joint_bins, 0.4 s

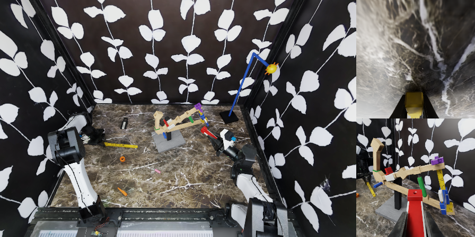R joints -10 64 19 50 -54 -1, 314 -217 238, 71 70 6, 70 -71 8, 24. L joints 19 129 99 -66 13 -65, 396 403 14, -1 -25 -97, 100 -8 1, 19. Camera -118 -48 892, 64 -1 -77, 0 -100 1

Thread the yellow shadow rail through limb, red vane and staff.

158 119 141 98 182 168 0 128 125 137 110 127 128 0
